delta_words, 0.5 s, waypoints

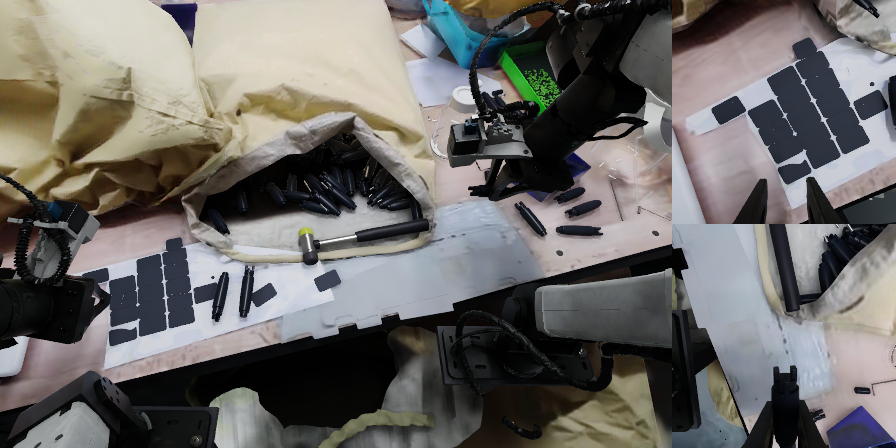R 226 415 331, -27 96 4, 0 -4 100, 17. L -312 459 184, 4 89 45, 99 3 -16, 28. Camera 553, 0 84 55, 100 -1 0

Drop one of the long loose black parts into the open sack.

R left 51 down 7 near 61 tipnear 2 ccw 1 close 17 L right 4 up 5 away 11 tipaway 3 cw 1 tipright 2 open 1
